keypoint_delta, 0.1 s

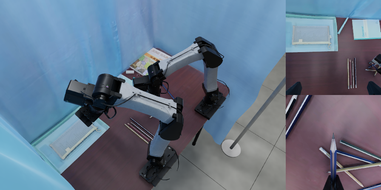R 41 927 629, -1 100 -3, 2 3 100, 6. L -190 668 443, -30 85 43, 66 -14 74, 94. Camera 1005, -1 80 60, 100 1 0

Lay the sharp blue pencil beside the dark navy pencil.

R452517443491500512511499494 L500500500503500503497501497
